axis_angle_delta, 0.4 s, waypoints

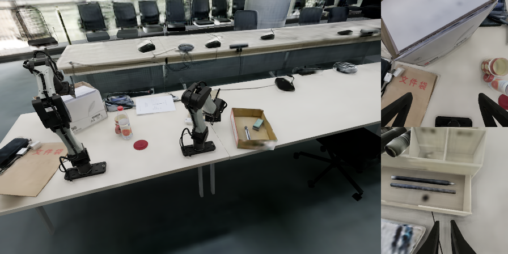R 234 -478 38, 72 -19 -67, -27 -96 -1, 17. L 276 361 310, 45 2 -89, 3 -100 -1, 94. Camera -793 -48 849, 75 -20 -63, -26 -96 0

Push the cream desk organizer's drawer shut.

right position: 5.1 -2.3 0.1; rotation: -0.21 -0.39 -0.90 4.3; gripper: 1.6
left position: 0.0 0.0 0.0
